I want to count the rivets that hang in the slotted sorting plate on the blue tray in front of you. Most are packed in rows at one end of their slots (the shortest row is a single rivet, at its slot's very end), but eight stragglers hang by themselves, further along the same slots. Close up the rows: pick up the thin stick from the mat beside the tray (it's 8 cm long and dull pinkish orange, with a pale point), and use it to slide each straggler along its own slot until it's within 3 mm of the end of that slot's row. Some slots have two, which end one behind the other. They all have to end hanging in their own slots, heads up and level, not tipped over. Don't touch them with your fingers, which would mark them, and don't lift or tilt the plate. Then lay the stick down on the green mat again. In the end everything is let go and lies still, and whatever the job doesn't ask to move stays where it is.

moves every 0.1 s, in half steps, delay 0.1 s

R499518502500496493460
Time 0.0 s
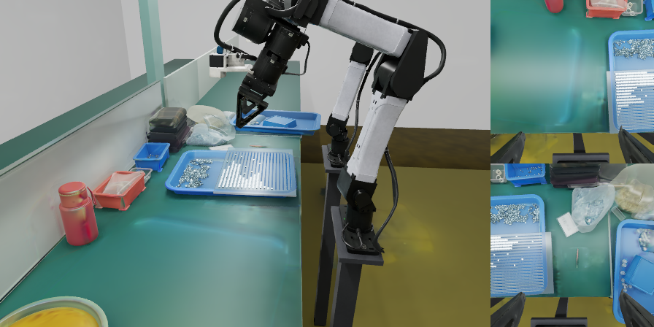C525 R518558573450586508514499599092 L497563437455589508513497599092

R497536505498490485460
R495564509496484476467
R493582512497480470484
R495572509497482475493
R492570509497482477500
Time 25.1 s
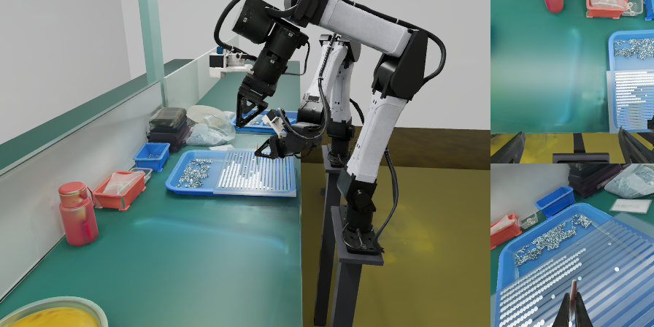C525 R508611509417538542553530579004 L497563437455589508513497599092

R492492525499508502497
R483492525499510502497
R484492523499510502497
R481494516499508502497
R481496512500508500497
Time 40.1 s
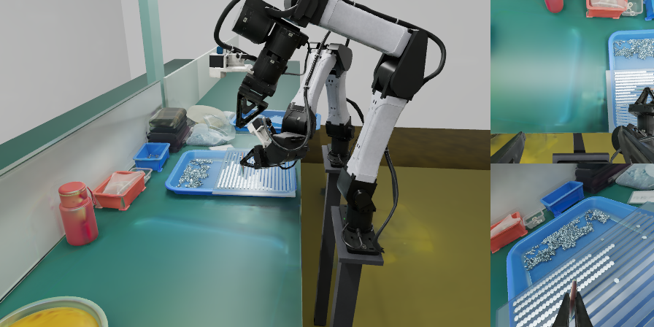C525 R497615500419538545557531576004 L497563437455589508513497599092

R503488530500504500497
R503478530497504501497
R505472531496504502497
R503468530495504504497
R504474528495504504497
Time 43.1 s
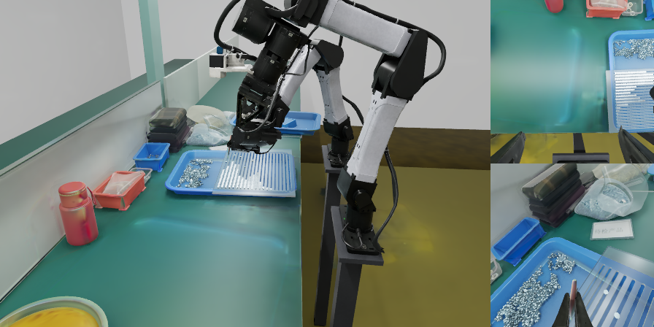C525 R486612531437538568578533554004 L497563437455589508513497599092

R498500511
R499500506
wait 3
R498500499
R498502496
R498502496
R498504496501498498497
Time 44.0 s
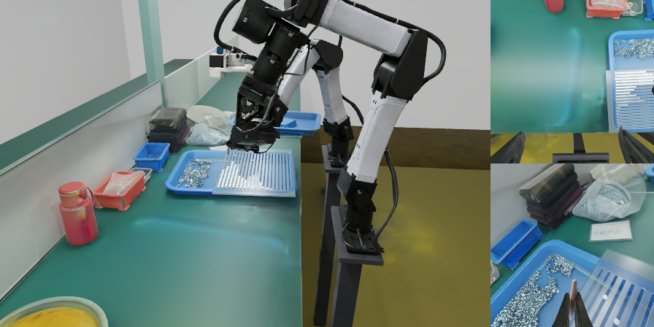C525 R486612532438538569579533552004 L497563437455589508513497599092

R497506498
R497510498
R498512499505500496497
R500514500506500494497
R498512499505500496497
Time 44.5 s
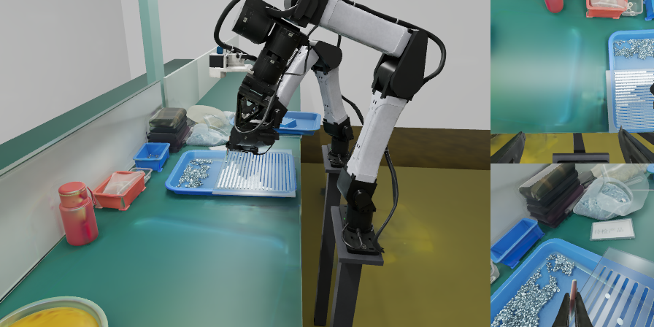C525 R485613532438538569579533552004 L497563437455589508513497599092

R500506500
R502508501
R502508501
R502506501
R503508499
R503508499
R502506501
R502506501
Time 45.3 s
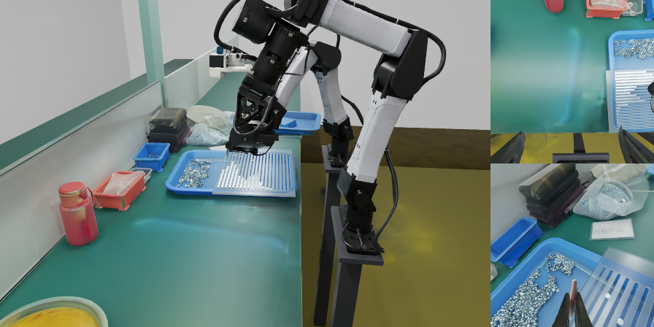C525 R485613532438538569579532553004 L497563437455589508513497599092

R502506501
R502506501
R502506501
R502506501
R502506501
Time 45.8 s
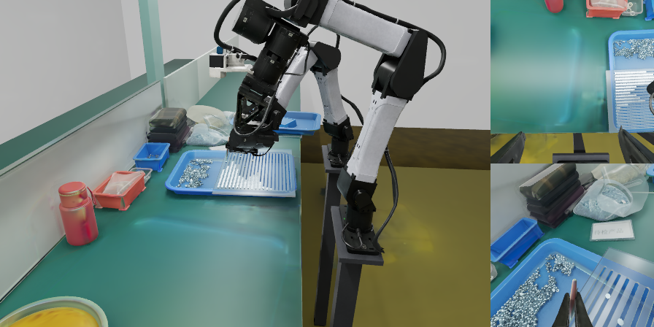C525 R485613532438537570579531553004 L497563437455589508513497599092

R502502501498500499497
R503496502497500501497
R503492502
R505488503496498502497
R505490503
R505492503497500501497
R505492503
R505492503
R503492502
R503492502
R503492502
R503492502
R503492502
R503492502
